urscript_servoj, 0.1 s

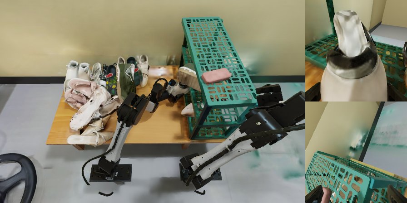R joints -64 60 104 -74 -27 34, 162 -391 461, 74 -50 -45, -65 -36 -67, 93. L joints -31 140 79 51 30 4, 481 -154 77, 48 -87 -15, -87 -48 2, 88. Camera -149 26 953, 53 -1 -85, -1 -100 1
servoj([-1.1128, 1.0409, 1.8112, -1.2932, -0.4673, 0.5926]) # right
rq_move(0) # right
servoj([-0.5365, 2.4479, 1.3770, 0.8948, 0.5233, 0.0697]) # left
rq_move(13) # left

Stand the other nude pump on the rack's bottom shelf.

servoj([-0.5625, 2.5596, 1.5630, 0.7532, 0.6875, 0.1156]) # left
rq_move(123) # left
